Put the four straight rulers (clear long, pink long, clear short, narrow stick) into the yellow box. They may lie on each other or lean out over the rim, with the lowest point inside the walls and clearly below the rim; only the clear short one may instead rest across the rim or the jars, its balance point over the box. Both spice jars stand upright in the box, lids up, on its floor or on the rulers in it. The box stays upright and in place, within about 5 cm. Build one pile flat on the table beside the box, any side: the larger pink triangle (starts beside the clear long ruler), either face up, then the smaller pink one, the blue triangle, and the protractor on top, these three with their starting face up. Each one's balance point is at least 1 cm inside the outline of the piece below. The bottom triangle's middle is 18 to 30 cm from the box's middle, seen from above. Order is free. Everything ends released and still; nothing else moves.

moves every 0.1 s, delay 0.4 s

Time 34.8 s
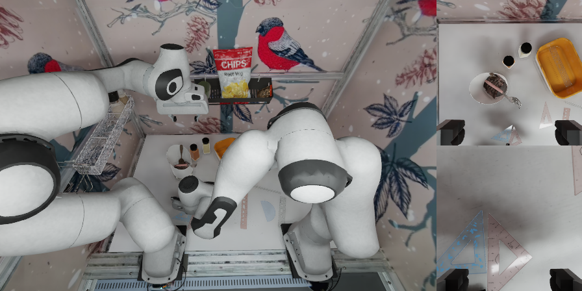C549 R471714324499600500596501471070e542574308 L464630393500600501600500502077e412563285

hold
hold
R499506500499500500494
R498512499499501500494
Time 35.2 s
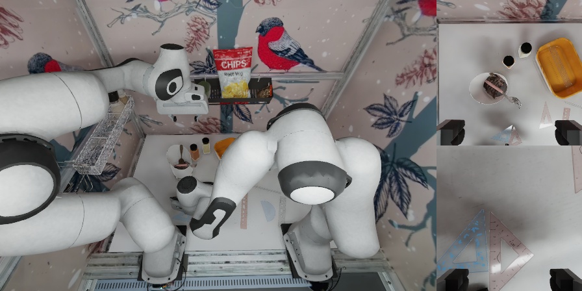C549 R471714324500600500596500471070e541575308 L464630393500600501600500502077e412563285

R498517499500501500489
R498516500500500501489
R499513499500500501489
R499511500499500501489
R499510500499500500489
R499508500500500500489
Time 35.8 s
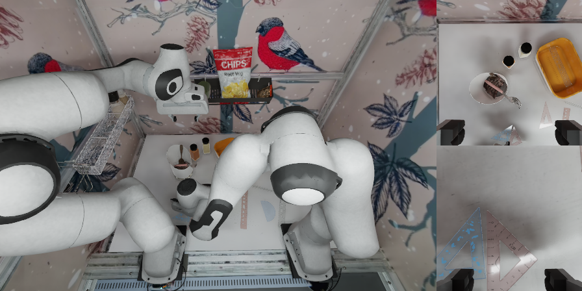C549 R471720324500600500596500471046e538578308 L464630393500600501600500502077e412563285

R499506500
R499505500500500501493
R499506501500500501494
R499505500
